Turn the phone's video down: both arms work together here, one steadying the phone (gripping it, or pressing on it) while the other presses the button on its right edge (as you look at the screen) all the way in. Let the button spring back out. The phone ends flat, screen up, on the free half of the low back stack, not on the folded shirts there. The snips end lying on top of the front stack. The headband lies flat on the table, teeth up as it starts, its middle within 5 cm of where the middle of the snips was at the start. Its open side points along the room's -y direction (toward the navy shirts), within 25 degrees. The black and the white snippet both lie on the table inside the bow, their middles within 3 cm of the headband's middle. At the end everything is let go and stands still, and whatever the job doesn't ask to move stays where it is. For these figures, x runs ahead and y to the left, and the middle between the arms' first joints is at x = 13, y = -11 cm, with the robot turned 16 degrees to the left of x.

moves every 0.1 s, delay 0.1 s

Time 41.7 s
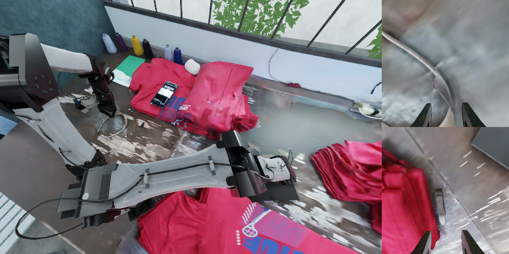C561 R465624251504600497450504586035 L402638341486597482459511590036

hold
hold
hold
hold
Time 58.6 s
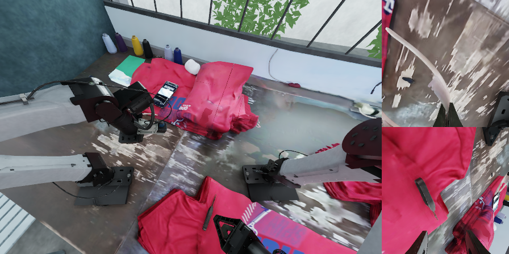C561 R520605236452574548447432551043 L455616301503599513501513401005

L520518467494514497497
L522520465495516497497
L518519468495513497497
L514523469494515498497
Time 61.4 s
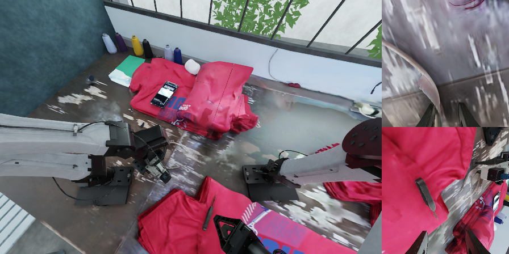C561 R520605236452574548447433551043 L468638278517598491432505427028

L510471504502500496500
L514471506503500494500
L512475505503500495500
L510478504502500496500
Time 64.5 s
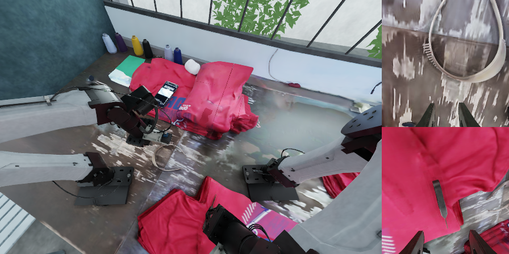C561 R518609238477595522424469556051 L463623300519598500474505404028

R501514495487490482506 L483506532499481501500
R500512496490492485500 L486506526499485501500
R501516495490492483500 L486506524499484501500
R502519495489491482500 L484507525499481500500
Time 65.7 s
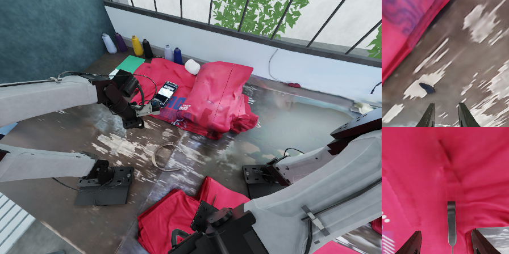C561 R516618235500600499412501548057 L448626322516598509537503407028

R511521504499499491500 L489509507498478501500
R510519504500499492500 L489511505497478501500
R510517504500499492500 L489512504497478501500
R510517505500500492500 L490512503497481502500
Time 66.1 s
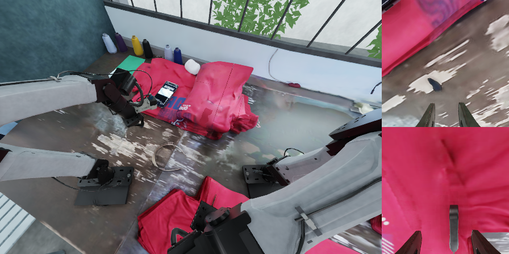C561 R516620235501600498412502548057 L446626325515598513556502417028

R510517505500500492500 L490514501496479502500
R509517505500500492500 L489515501496476502500
R507513503500499494500 L489516500496472501500
R504507501499499497500 L489517498496470501500
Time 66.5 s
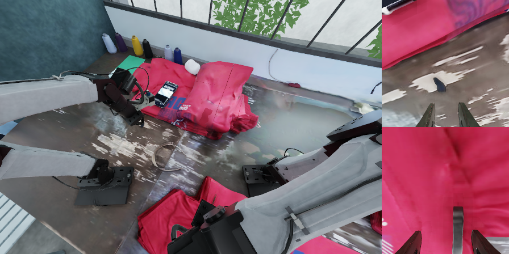C561 R518623236506600499412506548057 L445627327513598515570502429028

R502502500 L490517495495477502500
L490516492495485503500
L492515492496491503500
L492514492496495503500
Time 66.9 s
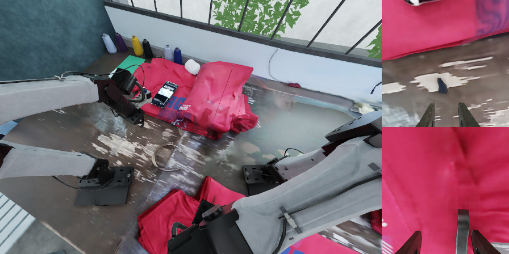C561 R518624236508600498412508547057 L445628328511598516582500443028

L493514492496496503500
L493514492496497503500
L494511494497498502500
L496506497
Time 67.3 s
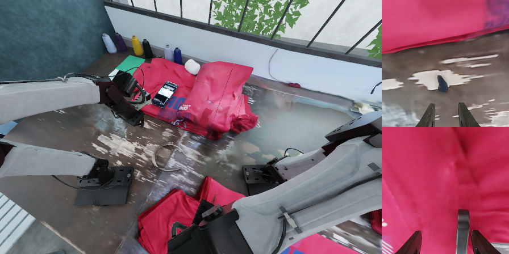C561 R518624236508600498412508547057 L443630327509599514584500446028

L498503499
L499501500
hold
hold
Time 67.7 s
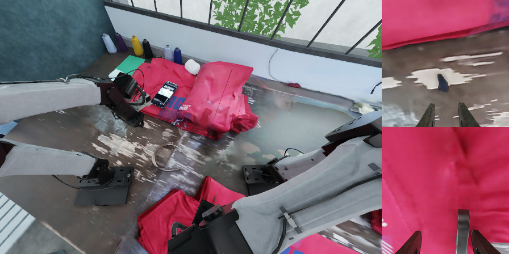C561 R518624236508600498412508547057 L443631326509599513584500446028

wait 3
R502498500 L500508502
R504496500 L500515504
R506494498 L499519502
R508493497 L498517500
R508491496 L499513500
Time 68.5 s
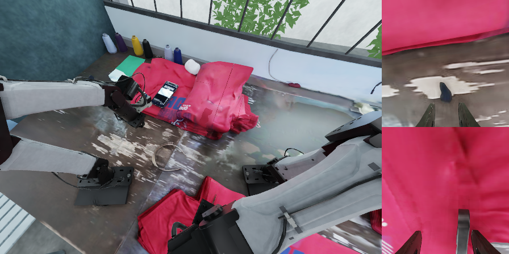C561 R518624236508600498412508547057 L443636328509599514585500447028

R509489495 L500511501
R510488493 L501507500
R510488492 L501504499
R510488493
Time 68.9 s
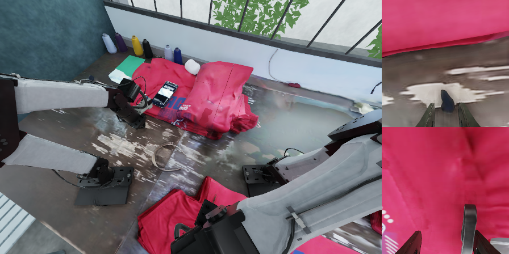C561 R520623236508600498412508547057 L442639328508599513585500448028

R510489493
R510489493
R511489493
R511488493
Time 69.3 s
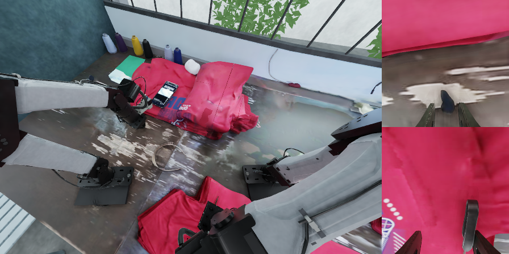C561 R522621235508600498412508547057 L442639328508599513585500448028

R511488493
R509481493 L500500500500501500484
R508473493 L500500500500501500484
R503460492498501503500 L500500500500501500492
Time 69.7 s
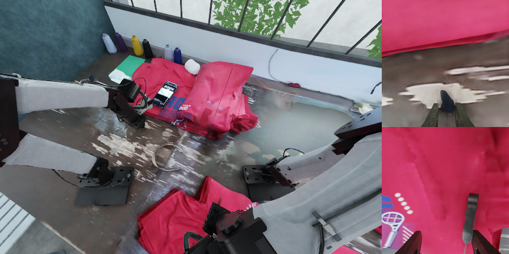C561 R526619235511599500413510548057 L442639328508599513585500447018

R496451489497500505500
R494459489496500506500
R495474489496500506500
R498485492498500504500
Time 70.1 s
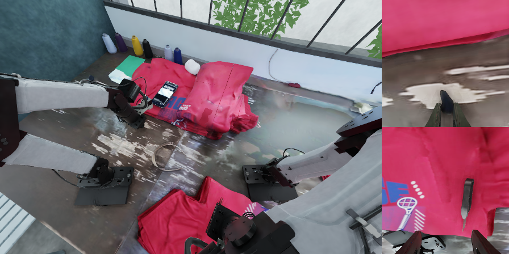C561 R526609234510599500413509548057 L442639328508599513585500447016

R499487493498500503500
R499487493498500503500
R498487493498500503500 L500492499
R498487493498500503500 L499484499
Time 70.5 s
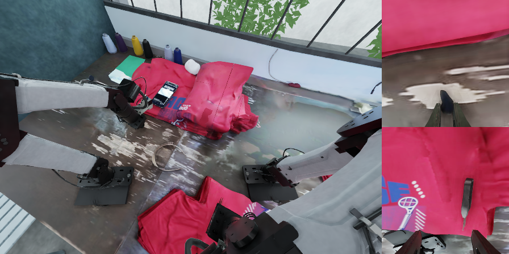C561 R526608234510599499413509548057 L442639328508599513585500447016

R498490494498500503500 L500478499
R500494497 L501473505503500499500
R500497498 L504470512507500498500
R500498499 L504472514507500498500
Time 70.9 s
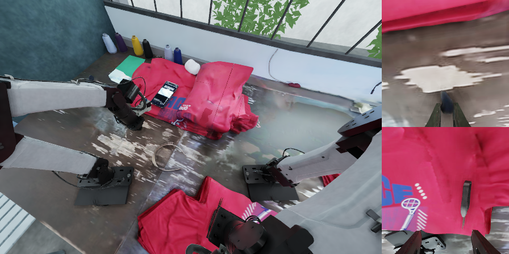C561 R526606232508600498413508548057 L441637324506599508584499447016

L504475512506499498500
L504476511505500498500
L504476510506500498500
L504475511506500498500
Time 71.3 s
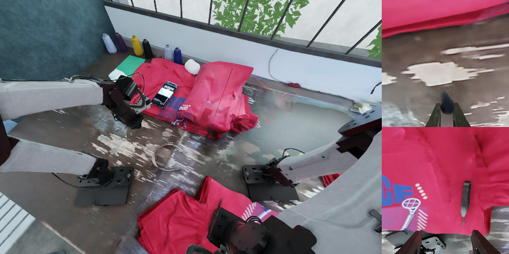C561 R526606232507600498413508548057 L441634324506599508584499446016

L503477511506499498500
L504480511506500498500
L504483510506500498500
L504484510505500498500
